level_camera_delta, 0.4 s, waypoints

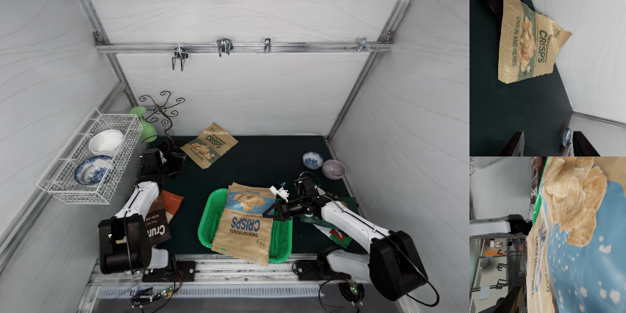R 130 728 299, -93 36 -13, 32 92 23, 44. L -238 682 546, 35 46 81, 32 -88 36, 42. Camera 885, 0 77 64, 100 0 0

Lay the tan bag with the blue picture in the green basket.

R504509495499501475507 L500500500500500500499
